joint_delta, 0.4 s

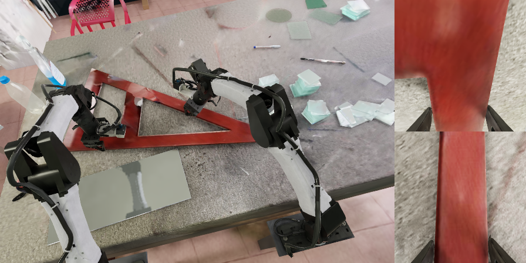R joints 21 147 125 -41 -16 -25, 541 -40 21, 31 43 -85, 77 -63 -4, 60. L joints 2 140 123 -77 0 103, 459 321 34, -7 2 -100, -98 18 7, 60. Camera -9 -13 700, 53 -4 -85, -21 -97 -9

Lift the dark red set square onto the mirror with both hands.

R468296269545459443459 L440276249549507398459
